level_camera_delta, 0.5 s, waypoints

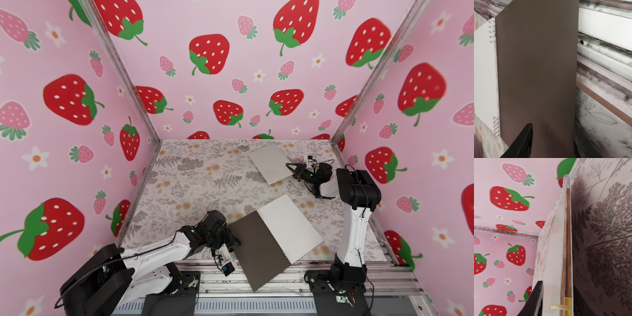R 282 754 563, -75 13 65, 25 96 10, 25. L -10 769 167, 66 75 -1, -69 60 -39, 40. Camera 799, 0 77 64, 100 0 0

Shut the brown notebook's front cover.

R500500500500501500475 L526462518507497490499
